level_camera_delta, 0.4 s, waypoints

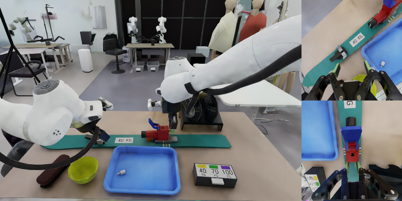R 102 502 651, 0 100 0, -1 0 100, 28. L -220 479 565, 18 88 44, 84 10 -54, 82. Camera 590, 0 47 88, 100 0 0

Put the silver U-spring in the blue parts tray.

R499500495500514500472
